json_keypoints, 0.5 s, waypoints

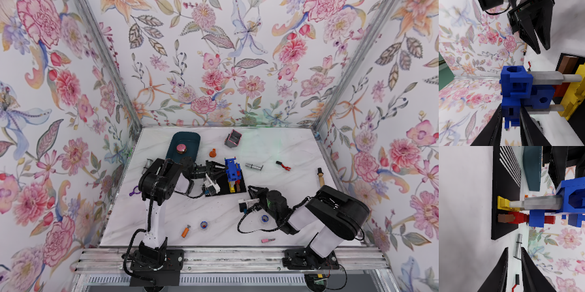R 282 -88 54, 78 48 -40, 41 9 91, 20. L 348 36 129, 13 -99 0, 0 0 -100, 26. Camera -124 71 882, 63 -1 -77, 0 -100 1
{"right": {"points": [188.6, -146.5, 101.9, 274.2, -90.1, 36.4, 290.3, -86.7, 72.4]}, "left": {"points": [331.8, 154.7, 128.4, 347.7, 35.6, 105.8, 347.7, 35.8, 151.9]}}

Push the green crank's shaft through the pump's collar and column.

{"right": {"points": [189.3, -148.1, 103.1, 274.1, -91.8, 36.0, 291.9, -88.6, 75.3]}, "left": {"points": [331.8, 154.7, 122.4, 347.5, 35.7, 102.1, 347.7, 35.8, 143.3]}}
